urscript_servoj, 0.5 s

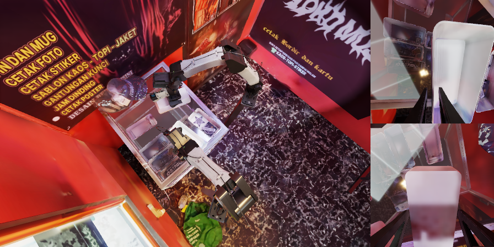R joints 27 128 103 -54 -4 -15, 419 -84 47, 15 14 -98, 68 -73 -1, 92. L joints -29 90 54 -38 8 -13, 263 134 58, 16 -25 -95, -32 -93 20, 22. Camera 196 300 1022, 9 -27 -96, -94 -33 0
servoj([0.4733, 2.2253, 1.7924, -0.9388, -0.0635, -0.2684]) # right
rq_move(0) # right
servoj([-0.5071, 1.5695, 0.9351, -0.6698, 0.1475, -0.2249]) # left
rq_move(193) # left

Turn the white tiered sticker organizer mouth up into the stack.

servoj([0.4716, 2.2209, 1.7776, -0.9304, -0.0652, -0.2702]) # right
rq_move(77) # right
servoj([-0.5068, 1.4874, 0.9369, -0.6949, 0.1487, -0.2255]) # left
rq_move(190) # left
